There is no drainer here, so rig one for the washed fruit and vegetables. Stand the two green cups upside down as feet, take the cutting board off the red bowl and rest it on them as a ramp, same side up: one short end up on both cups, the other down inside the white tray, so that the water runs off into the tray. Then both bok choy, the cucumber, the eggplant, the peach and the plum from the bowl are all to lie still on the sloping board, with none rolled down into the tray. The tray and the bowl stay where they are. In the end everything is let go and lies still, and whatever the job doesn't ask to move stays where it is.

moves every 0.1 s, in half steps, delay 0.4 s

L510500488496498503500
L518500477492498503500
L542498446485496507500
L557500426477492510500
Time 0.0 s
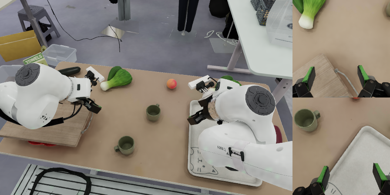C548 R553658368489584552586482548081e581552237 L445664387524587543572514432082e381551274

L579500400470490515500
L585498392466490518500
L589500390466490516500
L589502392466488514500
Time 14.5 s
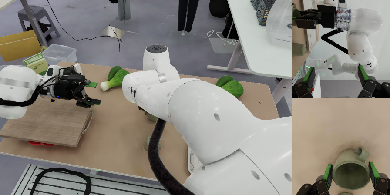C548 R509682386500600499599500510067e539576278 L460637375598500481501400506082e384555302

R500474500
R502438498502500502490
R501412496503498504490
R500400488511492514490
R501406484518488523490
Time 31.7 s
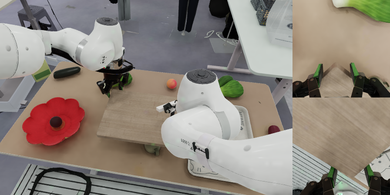C548 R534668335499600498583502556052e575552235 L469667402494600503582503557054e407563307

R559504514506498509490 L613500473496502503490
R530518519508500513490 L583506478497502505490
R513528520509500515490 L569506478497502509490
R493540521509500517490 L549512478500500510490
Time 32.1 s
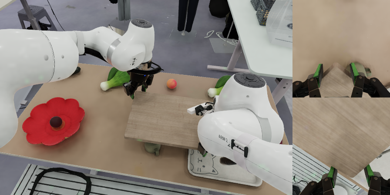C548 R560668333497600499583504556052e578553226 L494667400493600503582504556054e419571313

R482544523509500519490 L537514480500500512490
R474534525509500515490 L531514479499500508490
R475522522508500511490 L531514479497500505490
R478508524507498507490 L527516477
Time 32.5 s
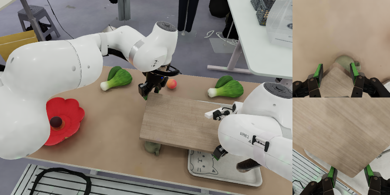C548 R570675332489599500583509555052e580553227 L506669400486599504583510555054e429581316

R478506524507498505490 L526520475
R480496524 L526514475
R477488522 L524506476
R478482524 L524500476
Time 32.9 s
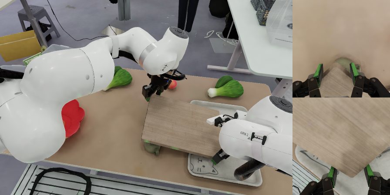C548 R570685332481598502583515554052e581552234 L507672400478597505582516555054e434588318

R477482522 L524500476
R477484522 L526502475
R477484522 L526502475
R477484522 L526502475
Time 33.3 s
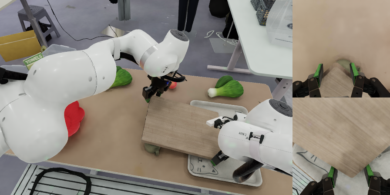C548 R570687332481598502582515555051e582552236 L507674400477597505582516555054e435589318

R477484522 L526502475
R488486512504498501514 L518500485497500494514
R496488503 L509498492
R501490496504498501518 L502496500497500494518
R500500500500500500511 L500500500500500500513
R500500500 L500500500500500500505
L504500497
hold
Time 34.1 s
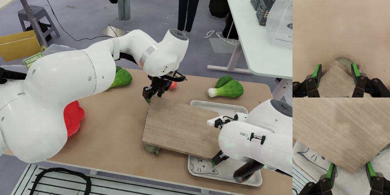C548 R571686332481598504582514555062e582552235 L508674400479598504582515555063e434588318

hold
hold
hold
hold
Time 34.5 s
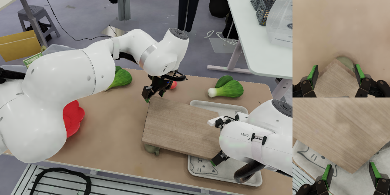C548 R571686332481598504582514555069e582552235 L509673399479598504582515555071e434588318

hold
hold
hold
R500486500 L500486500
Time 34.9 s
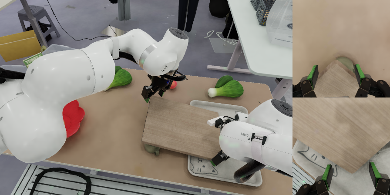C548 R571686332481598503582514555069e582552234 L508673399479598504582515555071e434588318

R500472500 L500472500
R506436501500502500500 L492440501500502500500
R514414502500504500500 L485416505500506500500
R545418513499516496512 L455426520498518500511
R571440523497526494512 L432450532496528501511
R608474537493536493509 L400492547496540501509
R623486544492542491500 L383508554498550500500
